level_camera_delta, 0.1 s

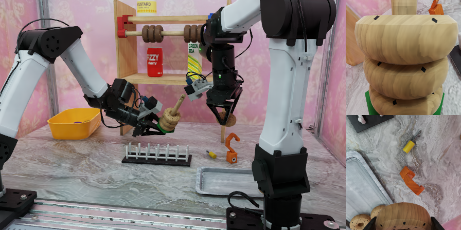R 146 204 784, 13 97 22, 46 -26 85, 55. L -33 293 937, 92 40 3, -19 52 -83, 20. Camera 358, 0 25 97, 100 0 0

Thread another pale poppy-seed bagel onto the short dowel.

R441437520523493517488 L500500500500500500488
